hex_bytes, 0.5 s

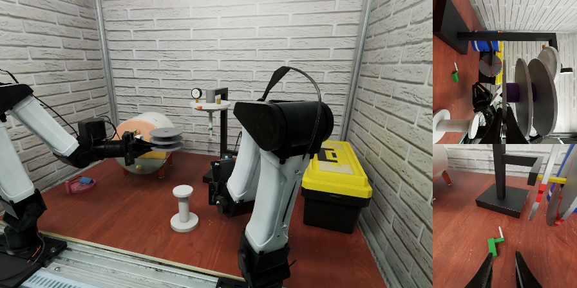R 32 384 666, 4 38 92, 100 -1 -4, 26. L -212 261 735, 98 1 20, 0 -100 1, 4. Camera 462, 0 32 95, 100 0 0

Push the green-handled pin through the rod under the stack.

70376E890A007FD72AB09800800800800800800FFF
